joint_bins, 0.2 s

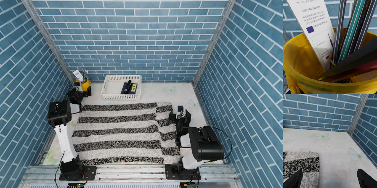R joints -1 88 11 69 8 -7, 363 -331 108, 97 -15 -17, -13 -98 14, 92. L joints 15 138 78 55 16 2, 615 420 88, 100 -2 -9, -2 -100 0, 91. Camera -125 -60 871, 65 0 -76, 0 -100 0

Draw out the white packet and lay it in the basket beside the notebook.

128 128 128 128 128 128 255 126 109 118 119 126 127 193
